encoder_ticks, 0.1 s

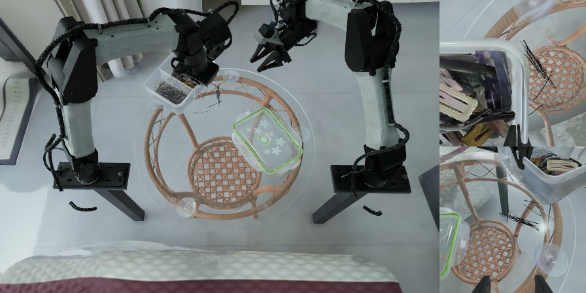R joints 25 136 111 -71 -61 -97, 339 -83 95, -41 77 -49, 88 47 -1, 38. L joints -53 112 92 -60 -8 -19, 266 84 103, 22 -6 -97, -54 -84 -7, 2. Camera -294 8 811, 44 2 -90, 2 -100 -2
2329,3600,3309,1241,1358,943,38,1444,3317,3093,1371,1955,1833,2

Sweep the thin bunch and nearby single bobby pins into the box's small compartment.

2329,3606,3310,1240,1358,943,37,1555,3316,3116,1323,1899,1652,0
